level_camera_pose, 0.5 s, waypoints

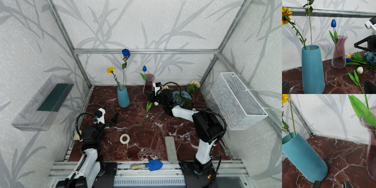R 58 677 579, -67 21 72, 73 36 57, 26. L -190 641 392, 45 -11 89, 89 0 -45, 95. Camera 882, 0 77 64, 100 0 0
R515669395433521572573536557026 L452660348545489589589500455095

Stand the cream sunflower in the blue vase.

R564679390468565568594529517025 L452660348545490589589500455095
